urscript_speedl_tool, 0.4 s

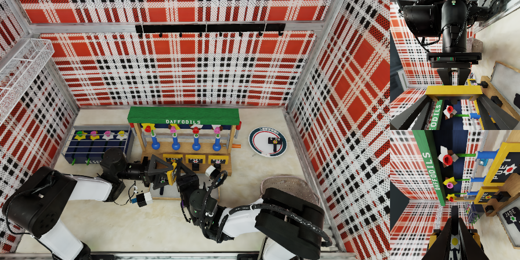R -55 674 396, -37 1 93, 1 100 -1, 13. L -87 674 370, 100 -1 -9, 1 100 -1, 77. Camera 877, -1 77 64, 100 1 0

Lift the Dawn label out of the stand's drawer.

speedl(in_tool([0.001, 0.002, 0.001, 0.00, 0.01, 0.01]), a=5) # right
rq_move(173) # right
speedl(in_tool([0.016, 0.000, -0.008, 0.00, -0.01, 0.00]), a=5) # left
rq_move(155) # left
